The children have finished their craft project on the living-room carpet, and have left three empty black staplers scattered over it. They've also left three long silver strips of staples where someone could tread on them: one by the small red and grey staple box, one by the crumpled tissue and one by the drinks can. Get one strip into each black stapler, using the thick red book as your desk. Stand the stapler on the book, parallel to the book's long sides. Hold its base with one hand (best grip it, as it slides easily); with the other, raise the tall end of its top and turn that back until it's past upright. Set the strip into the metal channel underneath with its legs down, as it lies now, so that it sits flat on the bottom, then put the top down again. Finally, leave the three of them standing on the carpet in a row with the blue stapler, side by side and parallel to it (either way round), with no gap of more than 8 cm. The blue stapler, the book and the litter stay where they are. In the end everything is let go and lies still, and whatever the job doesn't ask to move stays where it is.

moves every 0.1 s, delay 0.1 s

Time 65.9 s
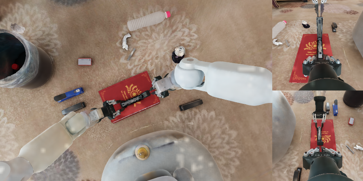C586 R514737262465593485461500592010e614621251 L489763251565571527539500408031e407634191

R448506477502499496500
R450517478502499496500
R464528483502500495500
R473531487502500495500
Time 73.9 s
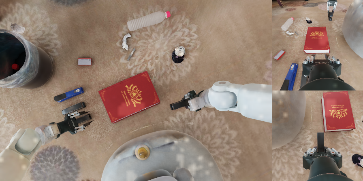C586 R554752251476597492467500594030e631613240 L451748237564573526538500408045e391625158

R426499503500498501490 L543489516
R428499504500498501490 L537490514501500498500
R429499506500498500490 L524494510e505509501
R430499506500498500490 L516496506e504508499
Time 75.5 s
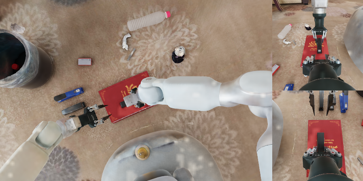C586 R496762254476597490462500592030e588637253 L471744243565571527538500408045e394630161

R501501500500500500517 L505504502
R501501500500500500517 L509508504
R499494500500500500515 L518517507
R498486499500500500505 L523526510
R487483494 L526528509
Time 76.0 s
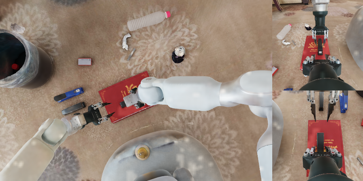C586 R496761254476597491462500592046e587636254 L476749247565571527538500408045e397634165

R477486489e484495507 L523528508
R476491488e481496507 L518525507
R484496493 L517523505
R495500497 L510518504
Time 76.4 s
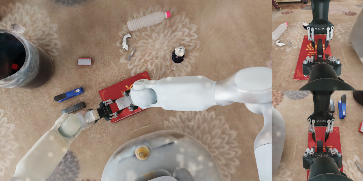C586 R488756251476596490462500592046e583634256 L486759250565571527538500408045e404643171

R499500499 L507513502e510511502
R501501500500500499477 L501507500500500500460e505506498
R501501500500500500477e497495503 L500502499500500500460
R501500500500500500484e497495503 L499500500500500500466
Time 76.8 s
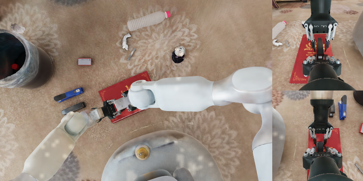C586 R487756250476597490461500592034e582634256 L489763251566571527538500408032e408647173

L499500500499500500469
L499500499499500500469
L498500500500500500469
R500500500500500500506 L498500500
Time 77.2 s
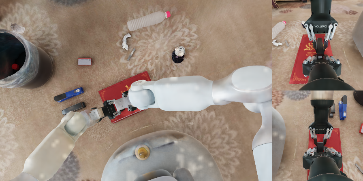C586 R487756250476597490461500592028e581634257 L489763251566571527538500407031e408647173

hold
hold
hold
R503494501499500501500
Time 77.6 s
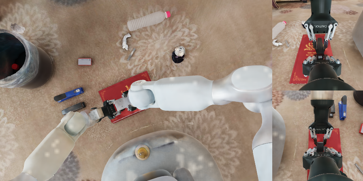C586 R487756250476597490461500592028e582633257 L489763251566570527538500407031e408647173

R505488502498500503500
R511478505497501506500
R517471508496501508500
R525472511496500509500e542474502
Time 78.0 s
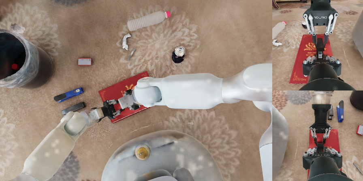C586 R489750251469594487461500592028e589629257 L489763251566570527538500407031e408647173

R529476512496500509500e542475498
R533483514496501508500
R535489514496501508500
R537497515496500508500
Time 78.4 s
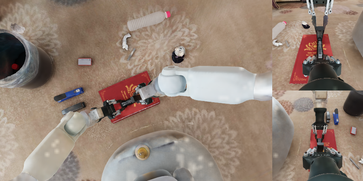C586 R500740256456588482461500592028e605621256 L489763251566570527538500407031e408647173

R538503516496500508500
R537511515497501507500
R535516514497501506500
R525515510498501504500
